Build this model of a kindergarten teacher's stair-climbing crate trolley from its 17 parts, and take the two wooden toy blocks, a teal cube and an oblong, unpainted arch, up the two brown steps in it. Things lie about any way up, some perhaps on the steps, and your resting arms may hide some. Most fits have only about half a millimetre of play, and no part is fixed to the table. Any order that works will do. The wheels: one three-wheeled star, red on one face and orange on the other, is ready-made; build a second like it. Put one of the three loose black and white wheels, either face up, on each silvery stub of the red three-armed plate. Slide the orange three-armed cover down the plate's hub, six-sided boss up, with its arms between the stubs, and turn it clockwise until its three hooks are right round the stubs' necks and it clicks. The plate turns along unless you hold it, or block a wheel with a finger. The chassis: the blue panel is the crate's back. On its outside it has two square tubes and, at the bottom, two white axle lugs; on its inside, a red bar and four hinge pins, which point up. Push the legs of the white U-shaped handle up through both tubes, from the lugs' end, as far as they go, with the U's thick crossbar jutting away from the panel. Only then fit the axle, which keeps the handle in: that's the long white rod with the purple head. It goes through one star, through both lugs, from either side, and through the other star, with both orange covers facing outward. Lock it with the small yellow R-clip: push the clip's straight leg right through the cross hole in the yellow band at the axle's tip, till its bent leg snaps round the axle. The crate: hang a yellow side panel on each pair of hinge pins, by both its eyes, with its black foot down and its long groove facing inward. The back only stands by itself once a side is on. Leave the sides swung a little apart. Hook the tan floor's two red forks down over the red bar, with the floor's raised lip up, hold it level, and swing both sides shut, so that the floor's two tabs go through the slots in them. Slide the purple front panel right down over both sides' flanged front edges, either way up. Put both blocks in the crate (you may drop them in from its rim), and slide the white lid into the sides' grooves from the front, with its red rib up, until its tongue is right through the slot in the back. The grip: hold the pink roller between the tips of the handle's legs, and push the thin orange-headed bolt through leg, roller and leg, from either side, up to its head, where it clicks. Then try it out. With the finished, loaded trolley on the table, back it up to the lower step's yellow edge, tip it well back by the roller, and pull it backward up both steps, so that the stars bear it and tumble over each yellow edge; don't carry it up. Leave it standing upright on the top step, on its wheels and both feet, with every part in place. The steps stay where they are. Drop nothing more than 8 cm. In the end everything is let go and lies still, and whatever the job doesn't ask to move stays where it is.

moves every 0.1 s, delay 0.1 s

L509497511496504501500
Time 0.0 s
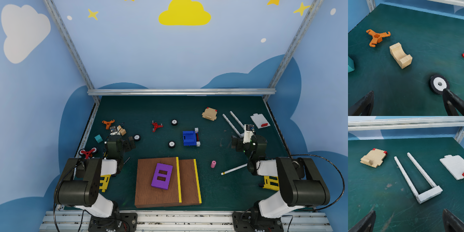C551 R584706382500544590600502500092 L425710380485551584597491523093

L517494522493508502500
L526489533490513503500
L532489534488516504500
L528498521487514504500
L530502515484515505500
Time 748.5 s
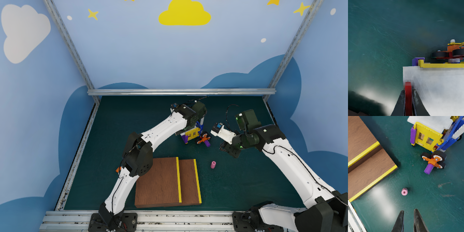C551 R546678348457586527555501584016 L501694388479586547590499543008

L504502499497502501493
L505501499497502501493
L505500499497501502493
L505500498497500502493
L504499497497499502493
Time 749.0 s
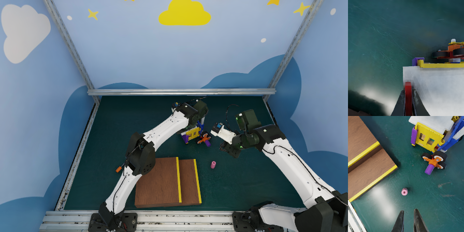C551 R546678348457586527555501584016 L503694389478586546590501543008

L501500495498498501493
L499500493498497501493
L498501493499497500493
L498502494499498499493
L498503497500499498493
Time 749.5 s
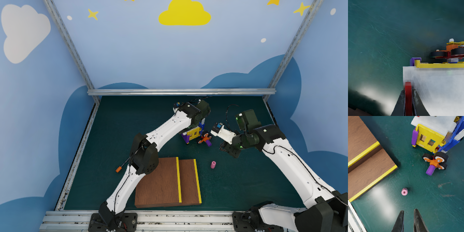C551 R546678348457586527555501584016 L504694389477586546589500545008

L497503498
L498503499499501498493
L498504501499502498493
L498503502498503499493
L499502503498504500493
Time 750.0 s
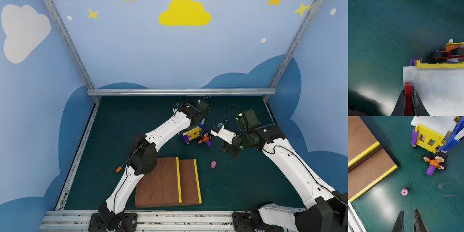C551 R546678348457586527555501584016 L504694388478586547589499545008

L501501502497504501493
L503500501497503502493
L502500500497502502493
L501500499497500502493
L501500497497499501493
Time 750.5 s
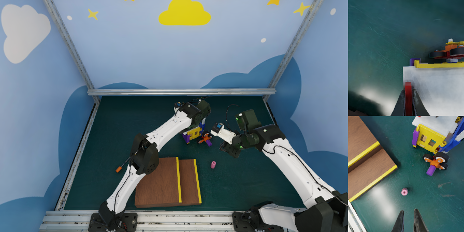C551 R546678348457586527555501584016 L505694389477586546590501543008

L501500497498498500493
L498501496
L496502497499498499493
L497502499
L498502499499500499493
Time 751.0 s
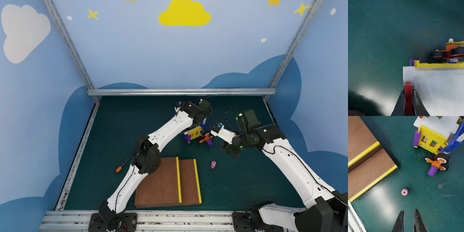C551 R546678348457586527555501584016 L506694390477586546590500544008

L498502499
L498502499
L498502499
L498502499
L498502499
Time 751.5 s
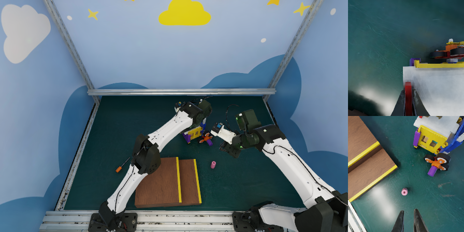C551 R546678348457586527555501584016 L506694390477586546590500544008

L498502499
L498502499
L498501499
L499502499
L500502498
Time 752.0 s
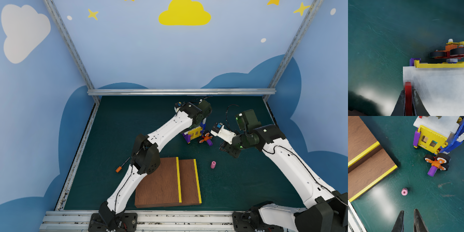C551 R546678348457586527555501584016 L506694389478586546590499544008

L500501498
L500501498
L500501498
R500484503501500501500 L500501498
R499469505502500502500 L500501498
R498449509504501503500
R498437510505501505500
R498433510503502507500
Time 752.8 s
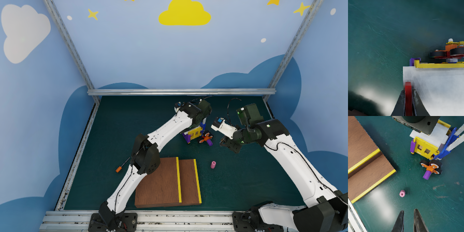C551 R545665352456583533555497583016 L506694389478586546590499544008

R499435509500502509500
R496441517497503512500
R494446524495503515500
R493464530493503516500
R493479532492503516500
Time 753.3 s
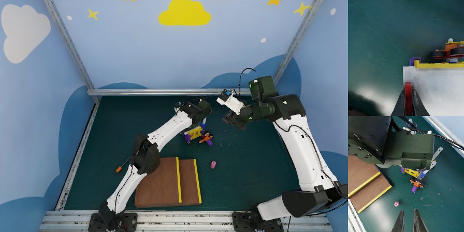C551 R544642363448576539559499581016 L506694389478586546590499544008

R493488531491503516500
R493493533492503516500
R495495536493503516500
R496499537493503516500
R496496526496502513500
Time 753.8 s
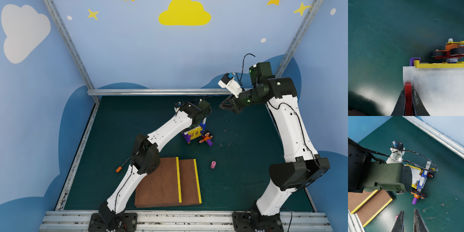C551 R544642381438570534563518576016 L506694389478586546590499544008

R497499526497501512495
R498500528498501512495
R499504538498502513500
R500503529498502511500
R500508527497501510500
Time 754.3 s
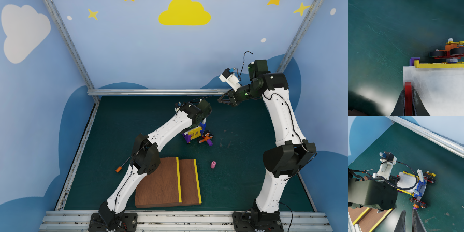C551 R545648393432566532563531571011 L506694389478586546590499544008

R500509526497501510500
R501512532497501510500
R501510525498501508500
R501515522497501507500
R500516519496501507500
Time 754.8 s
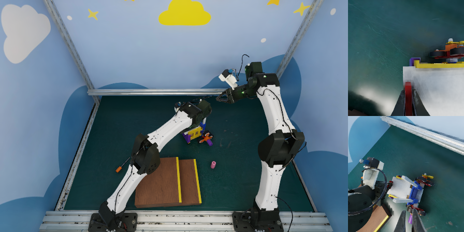C551 R546657403428563529562539568011 L506694389478586546590499544008

R500522523495501507500
R501532524493502506495
R501536522492502505495
R501534519492501505500
R500520512495501504500
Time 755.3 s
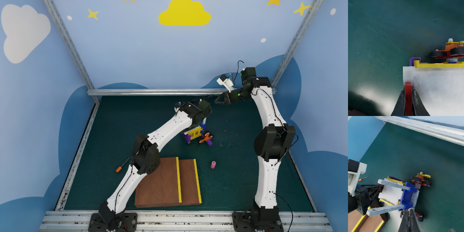C551 R546672410427564524562548562004 L506694389478586546590499544008

R499522510495500503500
R497524507494500503500
R496533508493500502500
R496527507494500502500
R491528503492500501496
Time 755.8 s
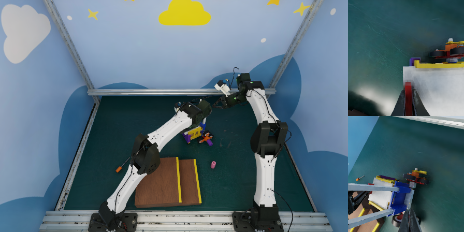C551 R546685413427566519563554556004 L506694389478586546590499544008

R487525501492500500500
R485526500492500499500
R484525499492499499500
R483518498493499498500
R484510498494500498500
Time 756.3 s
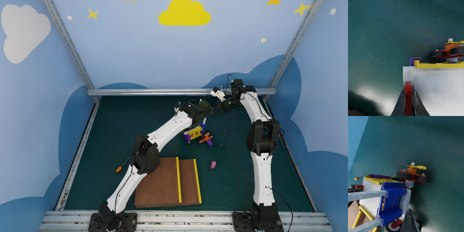C551 R543694413427567512563559551000 L506694389478586546590499544008

R486505495494500498500
R487503493494501498500
R489504493494501498500
R490506494494501498500
R490506494494500498500
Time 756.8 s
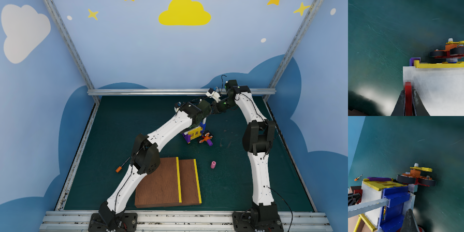C551 R538696413428569509564560549000 L506694389478586546590499544008

R490507494494500498500
R492506494495500499500
R495504494496500499500
R497503495496500499500
R498503495497500499500
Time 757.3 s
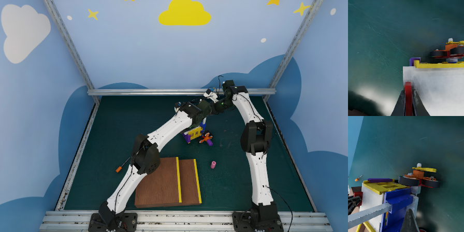C551 R535697412428569508564561548000 L506694389478586546590499544008

R498503495497500499500
R498503496497500499500
R498503496497500499500
R499502497
R499501499
R500500500
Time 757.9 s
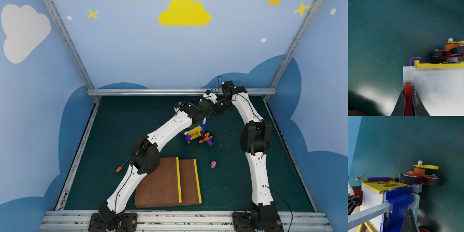C551 R535698411429570506564561545000 L506694389478586546590499544008

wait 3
R498499499
R495500498
R493500497
R492498496
R492493497
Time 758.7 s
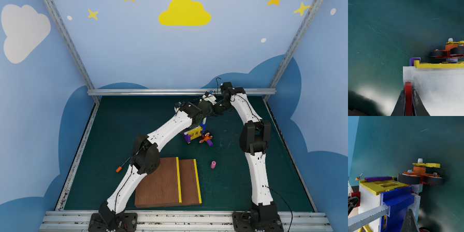C551 R533701410429571503565563543000 L506694389478586546590499544008

R493488499504500501500
R495483501505500501500
R498480502506500501500
R499479502506500501500
R500480502506500501500
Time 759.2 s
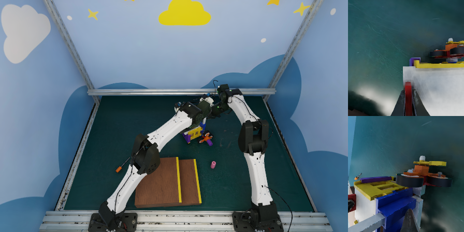C551 R531703409430571502565563543000 L506694389478586546590499544008

R500479502506500501500
R500480502506500501500
R500482501505500501500
R500489501503500501500
R500498501
R500505500
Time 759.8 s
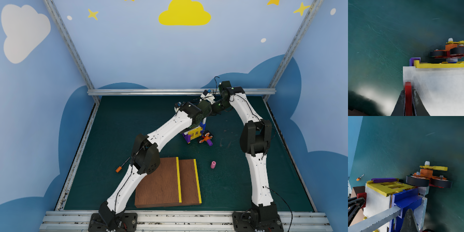C551 R531697410429570506564561547000 L506694389478586546590499544008

R500506500
R500506499
R500506499
R500506499
R500505500
R500504500
R500504500
R500504500
R499502499
R497500498500500500500
R496500498
R494500497
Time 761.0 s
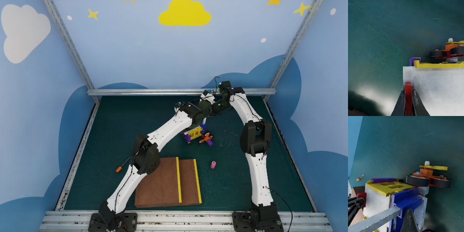C551 R531698409429570505564562545000 L506694389478586546590499544008

R493496497
R491494497
R490491496
R489488495
R488487494
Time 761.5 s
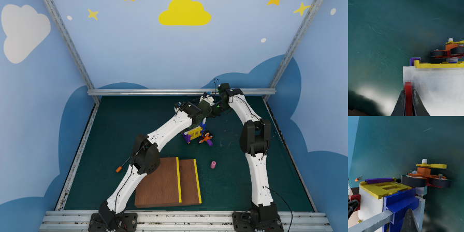C551 R531701409429571505565562544000 L506694389478586546590500544008

R487484493503498501500
R487481493503498501500
R488479493503498501500
R488479493503498501500
R488479493503498502500
